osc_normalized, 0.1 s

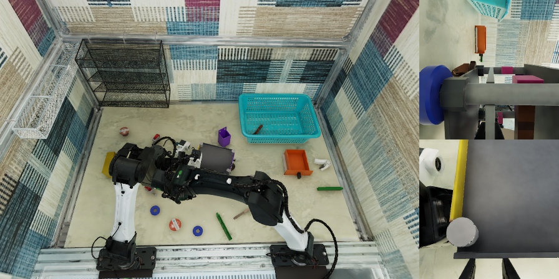R 269 62 114, 65 -22 -73, -30 -95 2, 26. L 343 46 76, 3 -100 -2, 2 -2 100, 6. Camera -168 33 982, 57 -3 -82, -2 -100 1

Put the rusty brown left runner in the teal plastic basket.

[0.004, -0.005, -0.004, 0.000, 0.000, 0.000, 0.44, 0.004, 0.003, 0.000, 0.000, 0.000, 0.000, 1.00]
